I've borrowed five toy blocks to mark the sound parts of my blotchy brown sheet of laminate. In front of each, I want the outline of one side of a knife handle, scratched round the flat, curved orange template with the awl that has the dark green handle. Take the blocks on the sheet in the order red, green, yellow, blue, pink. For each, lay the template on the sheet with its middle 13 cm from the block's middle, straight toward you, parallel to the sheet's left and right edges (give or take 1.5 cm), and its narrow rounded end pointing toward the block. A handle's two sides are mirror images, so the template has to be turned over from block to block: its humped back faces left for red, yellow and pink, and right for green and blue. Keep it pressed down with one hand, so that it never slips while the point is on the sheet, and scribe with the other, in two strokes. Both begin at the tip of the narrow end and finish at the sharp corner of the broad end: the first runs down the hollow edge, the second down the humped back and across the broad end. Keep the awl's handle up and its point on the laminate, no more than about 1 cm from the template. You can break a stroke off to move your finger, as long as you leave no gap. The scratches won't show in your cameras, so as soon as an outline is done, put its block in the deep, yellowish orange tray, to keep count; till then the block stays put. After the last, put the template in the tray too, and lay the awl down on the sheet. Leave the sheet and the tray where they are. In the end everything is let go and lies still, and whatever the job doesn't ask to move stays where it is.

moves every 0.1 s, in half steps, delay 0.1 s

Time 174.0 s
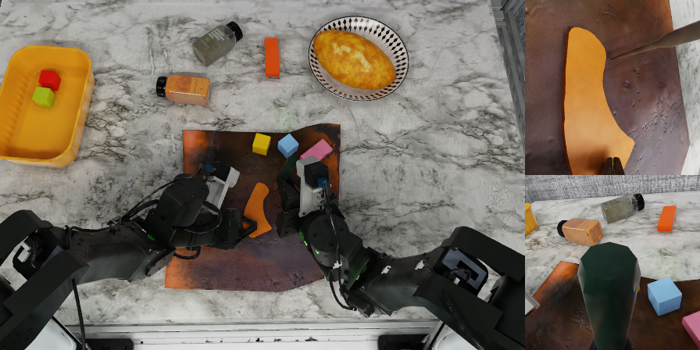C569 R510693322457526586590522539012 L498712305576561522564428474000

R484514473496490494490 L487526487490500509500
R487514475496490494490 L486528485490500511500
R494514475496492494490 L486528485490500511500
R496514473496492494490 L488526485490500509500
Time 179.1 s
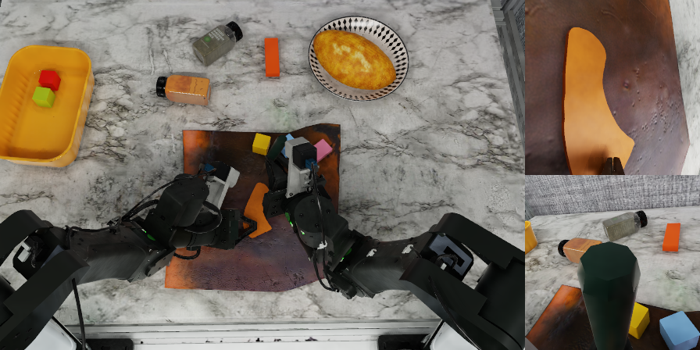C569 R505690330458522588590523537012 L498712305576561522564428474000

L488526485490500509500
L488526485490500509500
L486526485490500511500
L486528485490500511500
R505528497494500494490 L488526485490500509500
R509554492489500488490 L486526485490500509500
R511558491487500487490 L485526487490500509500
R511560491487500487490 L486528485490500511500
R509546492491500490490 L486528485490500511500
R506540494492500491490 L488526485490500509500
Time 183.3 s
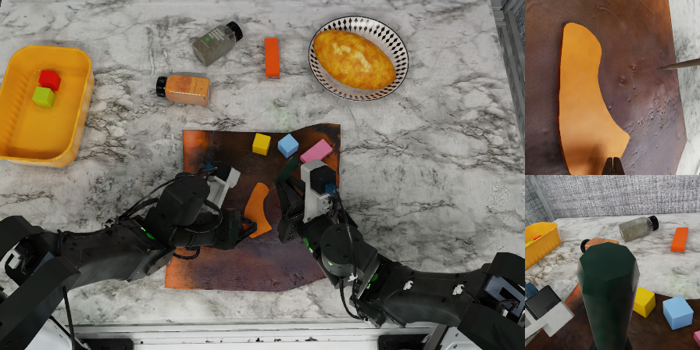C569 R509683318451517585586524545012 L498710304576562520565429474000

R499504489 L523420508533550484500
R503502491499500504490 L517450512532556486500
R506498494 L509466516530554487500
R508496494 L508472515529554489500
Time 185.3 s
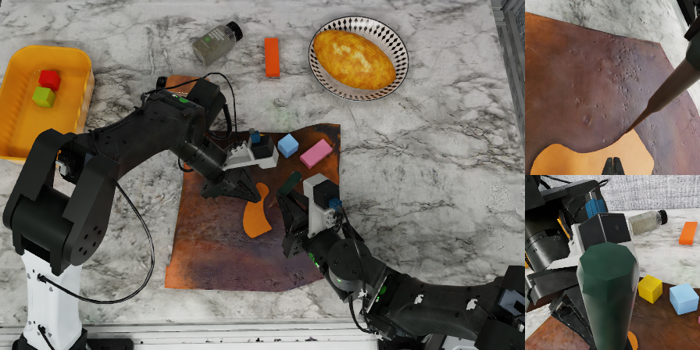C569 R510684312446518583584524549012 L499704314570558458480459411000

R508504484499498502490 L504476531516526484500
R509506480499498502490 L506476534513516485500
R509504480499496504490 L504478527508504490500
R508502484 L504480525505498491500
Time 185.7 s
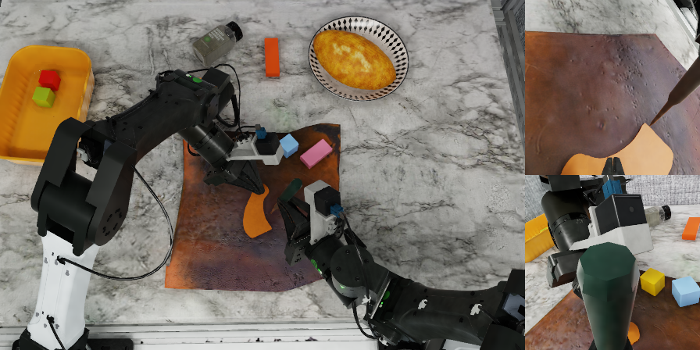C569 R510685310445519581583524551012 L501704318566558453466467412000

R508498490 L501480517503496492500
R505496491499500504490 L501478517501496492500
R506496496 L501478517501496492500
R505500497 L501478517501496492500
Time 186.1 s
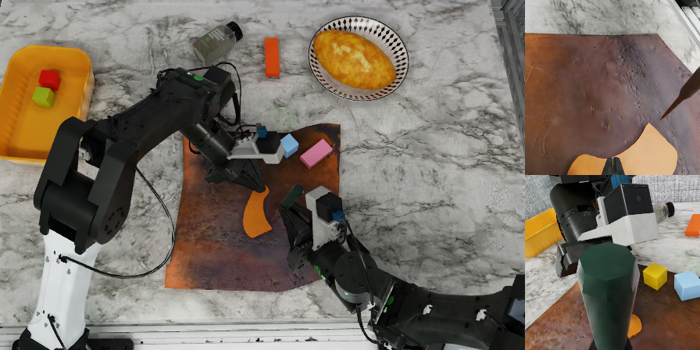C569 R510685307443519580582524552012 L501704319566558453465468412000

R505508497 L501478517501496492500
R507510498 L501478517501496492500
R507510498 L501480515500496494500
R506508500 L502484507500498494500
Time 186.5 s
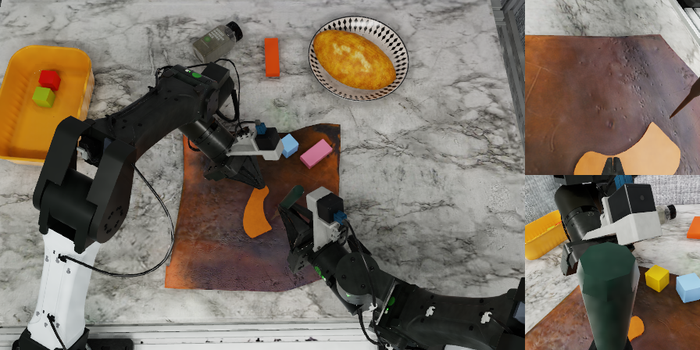C569 R510685307442518580581524553012 L501703321567558454466470411000

R506508500 L504488499
R508506503 L503492497
R506506502 L503494497
R504502501 L503496499
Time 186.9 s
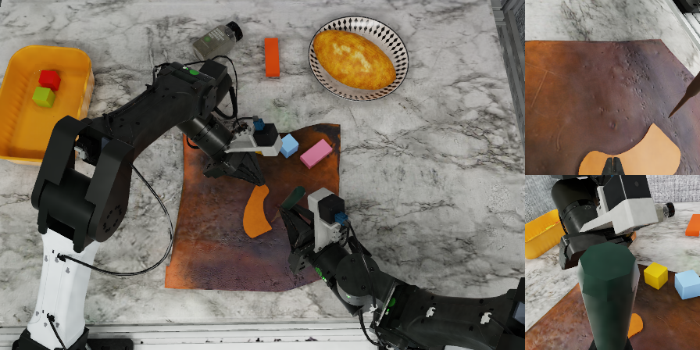C569 R511685306443519580582525552012 L501702321569557455466470411000

hold
hold
hold
R475506523 L504520506505500497500
R450510549499504496490 L506540513509500497500
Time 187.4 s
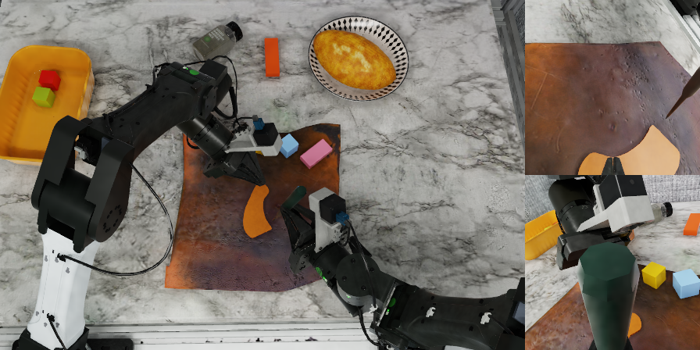C569 R511686307444519581582525551012 L501702321569556454466470411000

R434502558 L506558508508500496500
R431476555504502506490 L501572503502500501500
R440474545506500508490 L497566495497500503500
R444486540504500506490 L494554494496500505500
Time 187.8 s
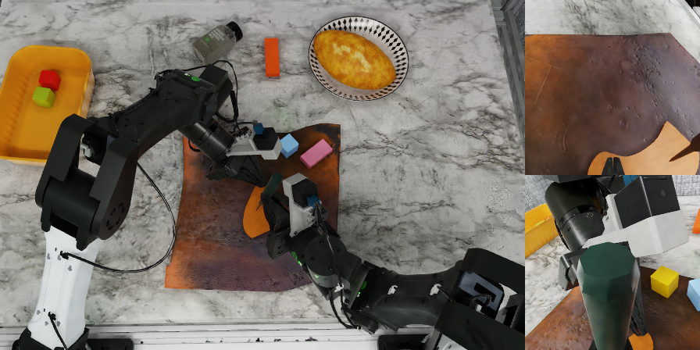C569 R502688314446522581584524549012 L502708322570556456465472410000

R455504533500500500490 L489542494499502508500
R464512526499500497490 L487540496501502511500
R479518512499498496490 L485540495503502511500
R487528500496496492490 L484540497502502513500
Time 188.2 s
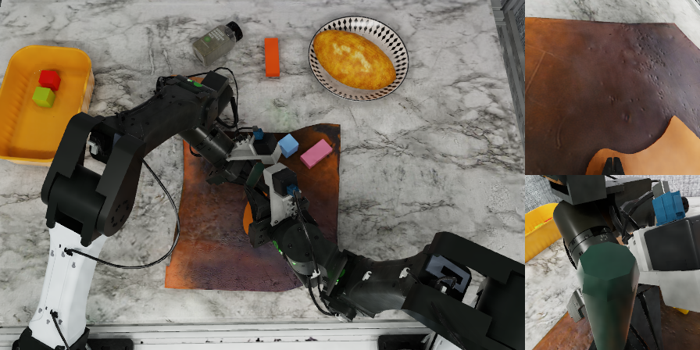C569 R496690318446523581584523549012 L501711321569556455466470411000

R497532491495496490490 L486536497501502511500
R505534485495494490490 L488532498501500509500
R507534485495496490490 L488532498501500509500
R507540485494496487490 L488532498501500511500
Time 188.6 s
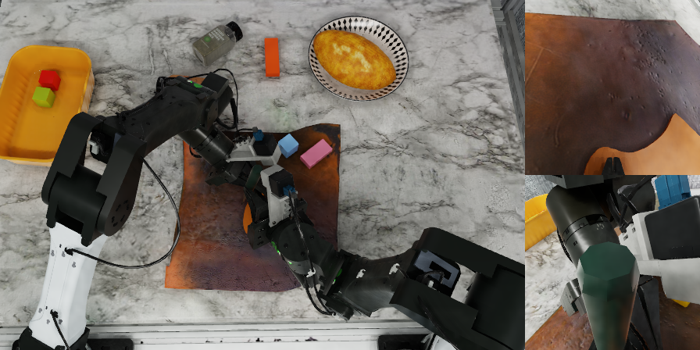C569 R496693318447525581585522549012 L501712321569556454466470411000

R503540486494494487490 L488532498501500509500
R503542484492494485490 L488532498501500509500
R498528474493490489490 L488532498501502511500
R491512463496488492490 L491530497501502511500
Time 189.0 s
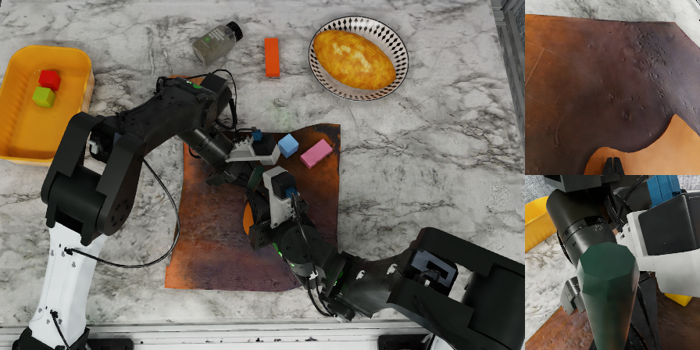C569 R496693317447524581584523549012 L501712321570555455466470411000

R491514457496486492490 L491528497501502511500
R490514454495484490490 L491528497501502511500
R492514460494484492490 L491528497501502511500
R494514460494484492490 L491528497501502511500
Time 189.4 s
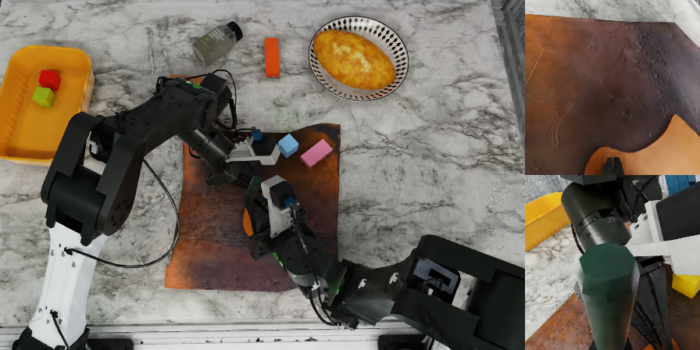C569 R496693313444524579583522551012 L501712321570555455466470411000

R497514459494484492490 L491528497501502511500
R499514460496484492490 L491528497501502511500
R501514460496486492490 L491528497501502511500
R504514461496486492490 L491528497501502511500
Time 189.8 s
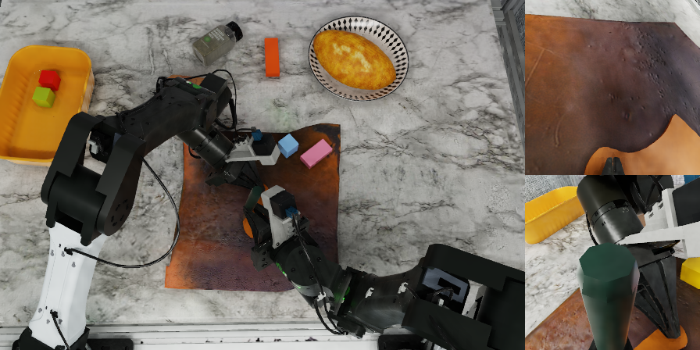C569 R496693308441525577581522555012 L501712321570555455466470411000

R508514463496488492490 L491528497501502511500
R511514466497488491490 L491528497501502511500
R514514471497490491490 L491528497501502511500
R517514474496490492490 L491528497501502511500
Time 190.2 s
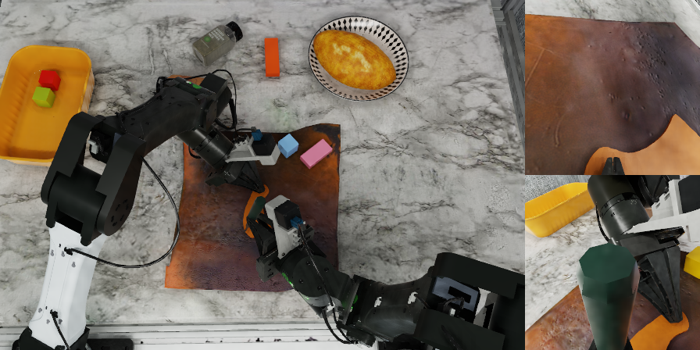C569 R497693304438525575579522558012 L501712321570555455466470411000

R516514478496492492490 L491528497501502511500
R515514482496494492490 L491528497501502511500
R518512491496496492490 L491528497501502511500
R523512499496500492490 L491528497501502511500
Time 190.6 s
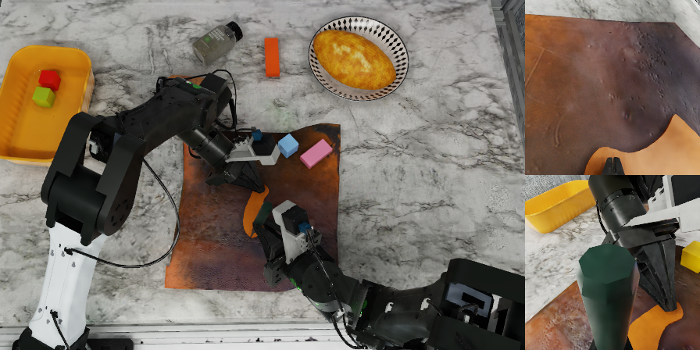C569 R500693302437526574578522559012 L501712321570555455466470411000

R526512504496502492490 L491528497501502511500
R527512507498502493490 L491528497501502511500
R531512508498504493490 L491528497501502511500
R532512511499506491490 L491528497501502511500
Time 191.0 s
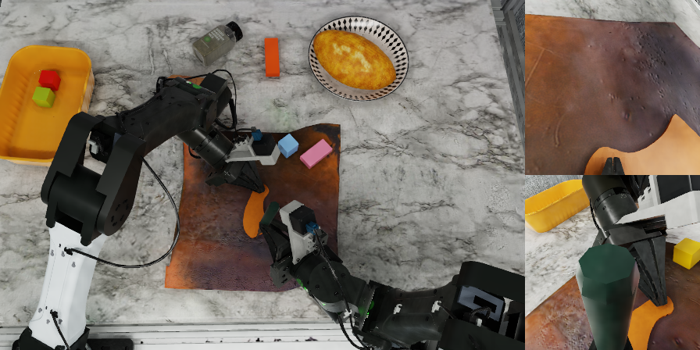C569 R503693302438526574579523557012 L501712321570555455466470411000

R534512511499506491490 L491528497501502511500
R536512512499506491490 L491528497501502511500
R536512512499506491490 L491528497501502511500
R534512511501506492490 L491528497501502511500
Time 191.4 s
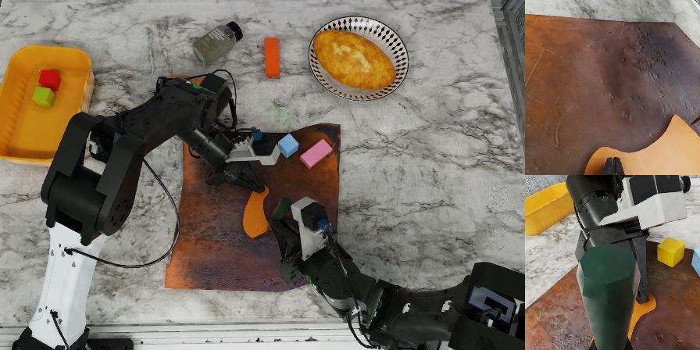C569 R507693304441526576581523554012 L501712321570555455466470411000

R528512510501506492490 L491528497501502511500
R524510510501506492490 L491528497501502511500
R514512515499506489490 L491528497501502511500
R508514522499506489490 L491528497501502511500
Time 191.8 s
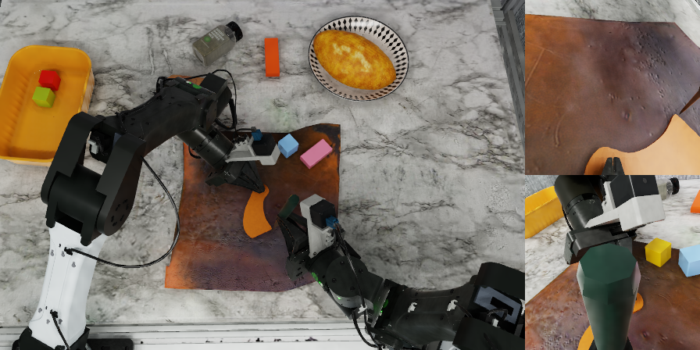C569 R510693305443526578582524552012 L501712321570555455466470411000

R502496520502504494490 L491528497501502511500
R498478518504504499490 L491528497501502511500
R506466506507502504490 L491528497501502511500
R515456501510502508490 L491528497501502511500
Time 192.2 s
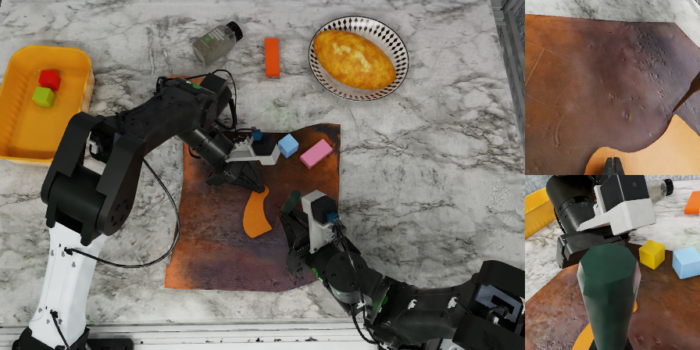C569 R511693307445526579583523550012 L501712321570555455466470411000

R512456496511500510490 L491528497501502511500
R510468491508498507490 L491528497501502511500
R503482492506498502490 L491528497503502511500
R501484498 L491528497501502511500
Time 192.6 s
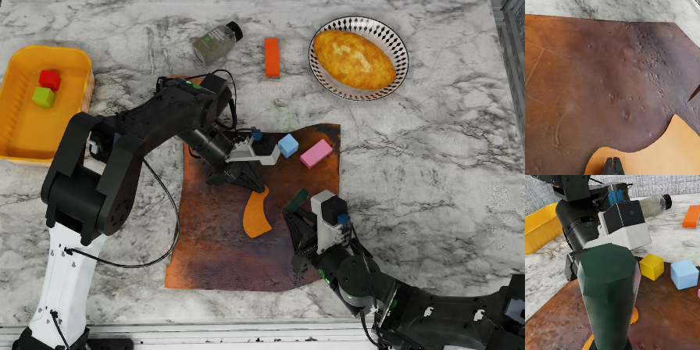C569 R512688306444521580582526551012 L501712321570555455466470411000

R500490500 L491528497501502511500
R500494500 L491528497503502511500
R500494500 L491528497503502511500
R500492500 L491528497503502511500
R500494500 L491528497503502511500
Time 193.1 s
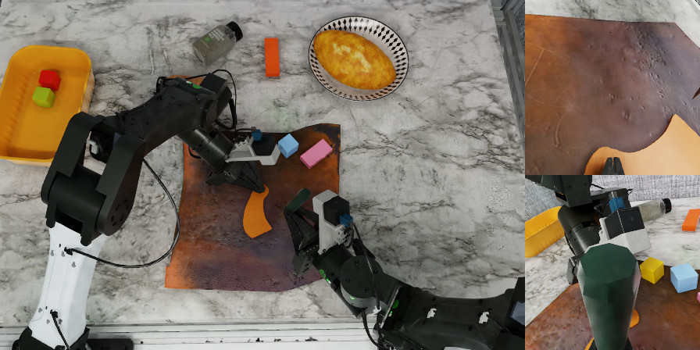C569 R513687306443519580582526551012 L501712321570555455466470411000

R498496499 L491528497503502511500
L491528497503502511500
L491528497503502511500
L491528497503502511500
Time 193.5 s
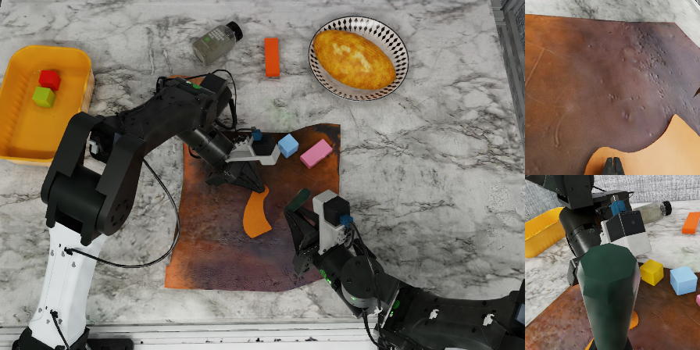C569 R513686306443519580582525552012 L501712321570555455466470411000

L491528497503502511500
L491528497503502511500
L497504501503502503500
L505478504505500497500
L509458503503500492500
L516438503500500487500
L509420499499500489500
L504400493496500492500
L492392506503502503500
L479384518513504513500
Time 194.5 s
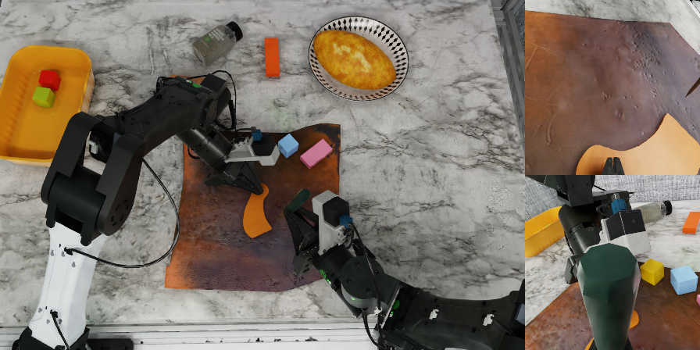C569 R513686306443519580582525552012 L500712320569555453466467412000

L470404553528502530500
L461432573538500544500
L469446599552496553500
L479452613561490558500
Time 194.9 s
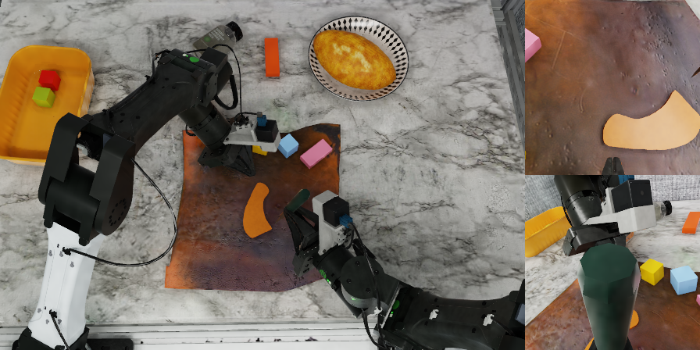C569 R513686306443519580582525552012 L496705329555573461470474408000

L497460598555490550500
L509472575545490541500
L525476532525496519500
L535468510514502503500
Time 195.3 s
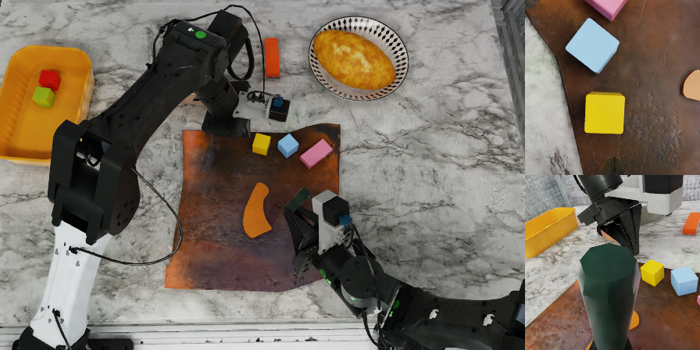C569 R512686306443519580582525552012 L494703345534593487478495403000

L532460504509502492500
L530454504506502487500
L525456502504500487500
L523456501504500487500
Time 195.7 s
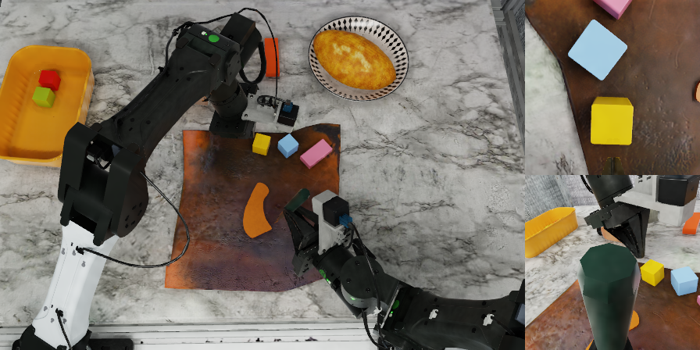C569 R512686306443519580582525552012 L495704346530595490477497403000

L523456499504500487500
L523456499504500487500
L523458501504500487500
L518458502504500489500
L517464499503500491500
L509472497503502492500
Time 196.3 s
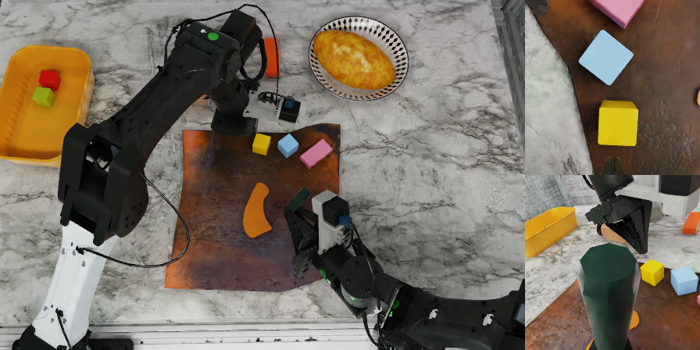C569 R512686306443519580582525552012 L497702347533594491478499403000

L504480493
L502486494
L499494496
L497504495
